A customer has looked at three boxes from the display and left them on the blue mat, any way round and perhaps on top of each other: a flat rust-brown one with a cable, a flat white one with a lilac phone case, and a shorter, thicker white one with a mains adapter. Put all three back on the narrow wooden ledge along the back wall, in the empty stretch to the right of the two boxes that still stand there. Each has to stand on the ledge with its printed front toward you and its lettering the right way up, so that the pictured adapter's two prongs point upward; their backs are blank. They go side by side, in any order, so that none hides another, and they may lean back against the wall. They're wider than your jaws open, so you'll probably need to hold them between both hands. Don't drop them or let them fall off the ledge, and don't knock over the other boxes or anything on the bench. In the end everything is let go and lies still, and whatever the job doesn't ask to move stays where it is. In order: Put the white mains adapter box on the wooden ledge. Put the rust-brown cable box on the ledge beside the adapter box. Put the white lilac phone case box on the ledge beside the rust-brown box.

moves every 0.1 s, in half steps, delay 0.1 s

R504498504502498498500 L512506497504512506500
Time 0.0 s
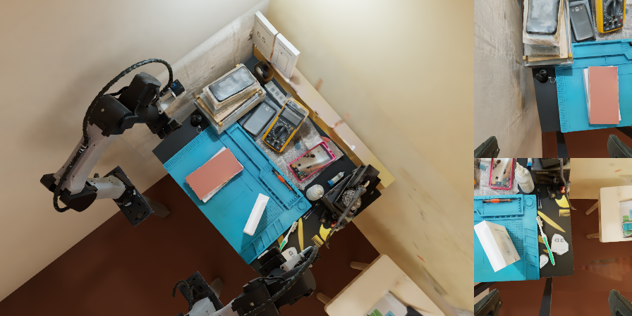C578 R527771237537588529563499422093 L445770343538588527561498421093

R507498509504496498500 L526512494505526514500
R515498513506494496500 L554530474512560529495
R521498515508492497500 L571546455517590541495
R525500520510490497494 L577552429525614546494
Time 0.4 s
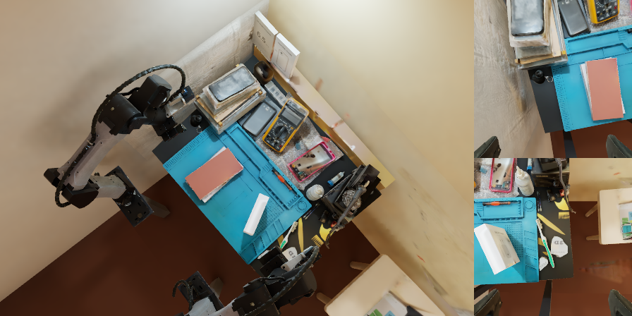C578 R530770238538587531563500423092 L455776337533592519532508406088

R525500520510488497494 L570556416527626548500
R523500520508486495494 L564554408529632548495
R521500519508486495500 L560558406529634550500
R521500519508486495500 L569554402531636548495
